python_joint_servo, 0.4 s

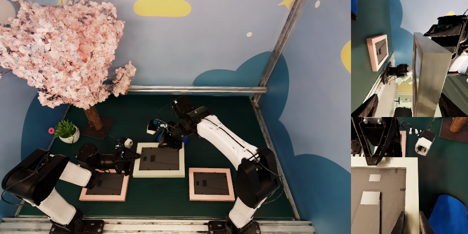R joints 32 97 85 -54 -34 -49, 280 -17 201, -2 66 -75, 100 0 -2, 21. L joints -16 95 17 80 74 -94, 219 75 157, 1 -100 -1, 4 -1 100, 84. Camera -130 -75 868, 64 0 -77, 1 -100 0
right.servo_j([0.564, 1.684, 1.487, -0.945, -0.599, -0.861])
right.gripper.move(0.021)
left.servo_j([-0.279, 1.662, 0.303, 1.392, 1.286, -1.634])
left.gripper.move(0.084)

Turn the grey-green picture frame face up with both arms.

right.gripper.move(0.000)
left.servo_j([-0.336, 1.602, 0.341, 1.308, 1.234, -1.630])
